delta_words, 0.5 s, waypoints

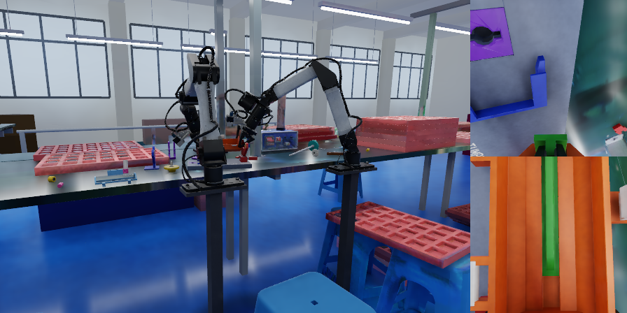R 18 182 1342, -53 83 14, -15 -25 96, 68. L -145 200 1319, 27 92 29, -16 -25 95, 5. Camera 288, 0 18 98, 100 0 0

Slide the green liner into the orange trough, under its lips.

R right 0 tipaway 0 close 40 L right 2 away 1 tipaway 0 open 13
